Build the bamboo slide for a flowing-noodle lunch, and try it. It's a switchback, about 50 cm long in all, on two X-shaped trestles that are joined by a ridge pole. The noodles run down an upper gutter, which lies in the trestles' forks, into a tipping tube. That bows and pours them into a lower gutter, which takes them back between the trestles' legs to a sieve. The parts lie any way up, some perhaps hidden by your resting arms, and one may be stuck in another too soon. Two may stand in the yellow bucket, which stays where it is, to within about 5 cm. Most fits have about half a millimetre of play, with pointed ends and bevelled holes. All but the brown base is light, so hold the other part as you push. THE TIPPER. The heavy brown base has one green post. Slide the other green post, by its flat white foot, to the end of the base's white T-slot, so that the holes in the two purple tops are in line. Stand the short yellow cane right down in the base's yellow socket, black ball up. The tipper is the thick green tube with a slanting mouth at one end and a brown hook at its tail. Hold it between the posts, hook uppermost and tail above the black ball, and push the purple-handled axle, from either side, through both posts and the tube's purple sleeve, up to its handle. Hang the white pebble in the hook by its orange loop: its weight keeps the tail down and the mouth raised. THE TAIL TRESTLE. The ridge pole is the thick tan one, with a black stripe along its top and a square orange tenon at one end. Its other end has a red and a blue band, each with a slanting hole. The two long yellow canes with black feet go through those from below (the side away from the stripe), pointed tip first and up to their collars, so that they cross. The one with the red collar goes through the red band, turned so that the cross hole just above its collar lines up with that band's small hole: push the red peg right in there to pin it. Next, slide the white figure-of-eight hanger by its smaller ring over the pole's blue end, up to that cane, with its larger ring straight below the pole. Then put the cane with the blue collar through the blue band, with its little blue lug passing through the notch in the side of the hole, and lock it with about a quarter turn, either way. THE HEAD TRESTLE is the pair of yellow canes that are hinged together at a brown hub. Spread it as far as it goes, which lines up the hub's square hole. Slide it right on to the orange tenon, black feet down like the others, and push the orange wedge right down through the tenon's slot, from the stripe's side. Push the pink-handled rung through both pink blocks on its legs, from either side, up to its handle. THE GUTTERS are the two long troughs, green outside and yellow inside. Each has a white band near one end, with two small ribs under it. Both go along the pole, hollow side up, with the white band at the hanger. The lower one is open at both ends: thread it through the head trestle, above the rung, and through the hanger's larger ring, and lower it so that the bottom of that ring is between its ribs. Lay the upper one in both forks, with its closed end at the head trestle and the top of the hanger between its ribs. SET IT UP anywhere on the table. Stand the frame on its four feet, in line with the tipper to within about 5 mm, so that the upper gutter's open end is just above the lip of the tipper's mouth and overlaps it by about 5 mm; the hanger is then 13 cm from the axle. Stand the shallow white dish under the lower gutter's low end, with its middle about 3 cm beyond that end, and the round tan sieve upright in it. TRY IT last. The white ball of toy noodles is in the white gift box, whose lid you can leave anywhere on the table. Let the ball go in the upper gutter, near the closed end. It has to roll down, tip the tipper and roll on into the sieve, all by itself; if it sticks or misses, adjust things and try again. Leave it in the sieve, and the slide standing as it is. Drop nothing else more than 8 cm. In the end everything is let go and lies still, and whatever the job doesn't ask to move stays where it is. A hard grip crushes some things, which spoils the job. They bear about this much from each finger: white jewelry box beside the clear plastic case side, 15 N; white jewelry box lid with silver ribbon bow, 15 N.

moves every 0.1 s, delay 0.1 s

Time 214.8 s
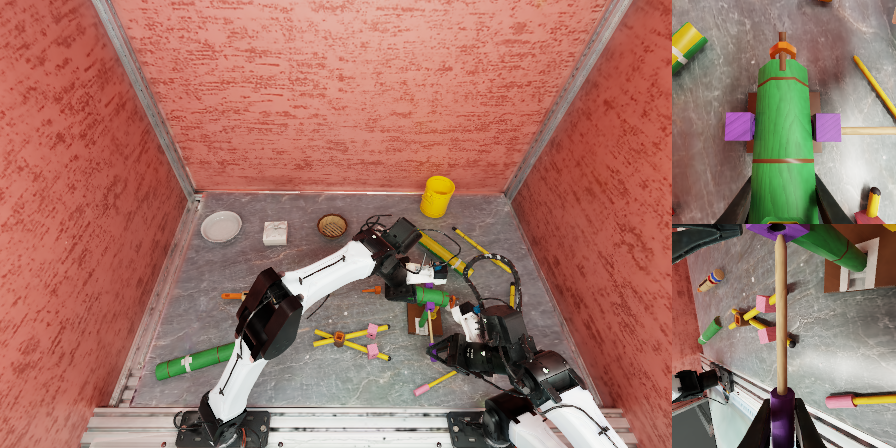C551 R554693314436571530572569491014 L549693351555584498493502400038

R501497505
R501498504503500499490
R502498504503501499490
R502498504503501499490
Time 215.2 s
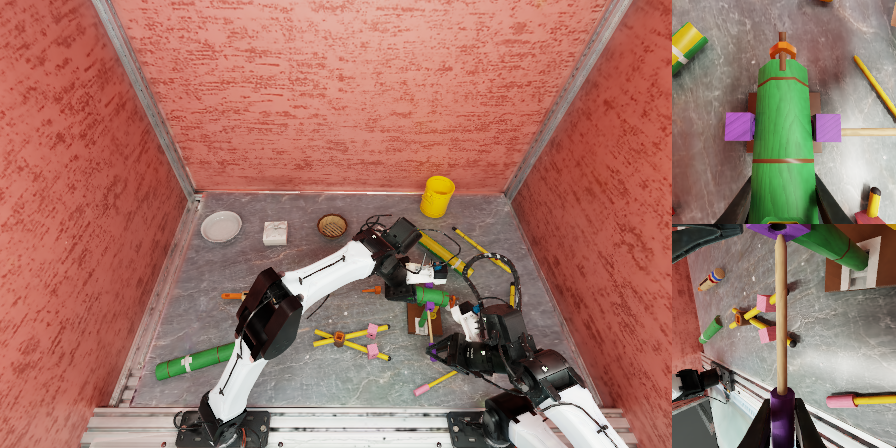C551 R554693314436571530572569491014 L549693351555584498493502400038

R502498504503501499490
R501498504503501499490
R501497504
R501497503
R501498502
R500498500
R501499499
R501502496
R500501496499500501490
